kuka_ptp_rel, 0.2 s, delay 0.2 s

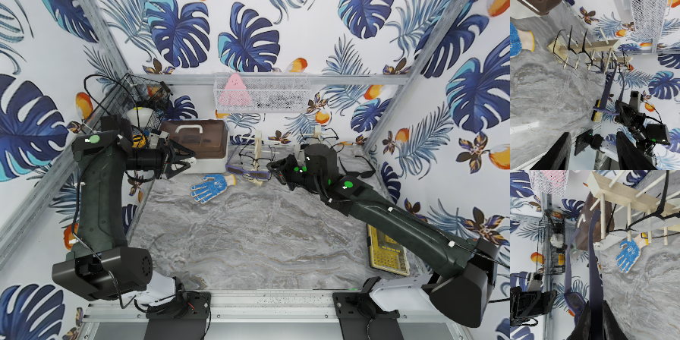R joints 39 83 73 -12 -9 73, 347 8 311, 61 70 -38, -8 -42 -90, 12. L joints 17 90 105 -82 57 -21, 337 257 356, 44 -74 -51, 17 -49 86, 47. Camera -53 61 794, 62 0 -78, 0 -100 0

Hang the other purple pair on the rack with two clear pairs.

R: PTP_REL {A1 -3.01, A2 4.24, A3 5.33, A4 -2.30, A5 -3.19, A6 -0.40}
R: GRIP(0.0)
L: GRIP(46.8)
